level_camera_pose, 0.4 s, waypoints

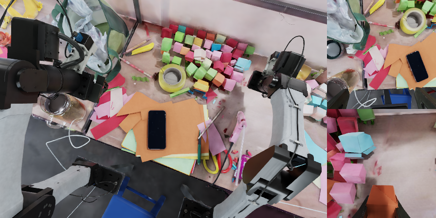R 381 659 302, 17 87 46, 93 1 -36, 31. L -205 464 213, 17 91 38, 93 -2 -37, 92. Camera 768, 0 96 27, 100 0 0
R595665325517587546593501464031 L449616303517591538593498463092

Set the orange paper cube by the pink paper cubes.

R599681329518589542592500460030
